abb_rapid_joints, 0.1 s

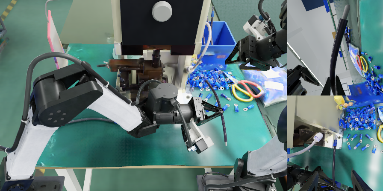R joints -16 78 82 -77 -31 -11, 283 -300 253, 40 43 -81, 10 -90 -43, 53. L joints -67 124 67 53 17 108, 183 -250 152, 10 -99 -7, 28 10 -96, 6. Camera -252 -15 708, 67 -2 -74, -2 -100 2
T_ROB_R: MoveAbsJ [-16.1,77.9,82.1,-76.8,-30.7,-11.0], vmax, fine, tool0;
T_ROB_R: g_MoveTo 53.3;
T_ROB_L: MoveAbsJ [-67.1,124.4,66.8,52.7,17.3,108.2], vmax, fine, tool0;
T_ROB_L: g_MoveTo 6.4;

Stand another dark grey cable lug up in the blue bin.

T_ROB_R: MoveAbsJ [-15.4,79.2,80.3,-75.5,-31.4,-10.4], vmax, fine, tool0;
T_ROB_R: g_MoveTo 53.8;
T_ROB_L: MoveAbsJ [-66.5,127.5,70.7,55.5,20.2,112.4], vmax, fine, tool0;
T_ROB_L: g_MoveTo 0.0;
